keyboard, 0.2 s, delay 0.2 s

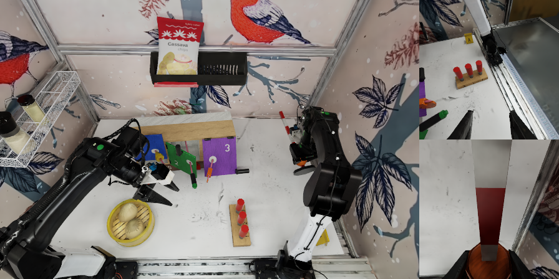R 377 722 483, 12 99 2, 98 -12 17, 42. L -100 577 264, 81 51 -28, -33 0 -94, 39. Camera 883, 1 77 63, 100 -2 0

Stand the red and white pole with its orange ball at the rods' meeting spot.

R> a24 r29 s13 i6 q2 l2 x42
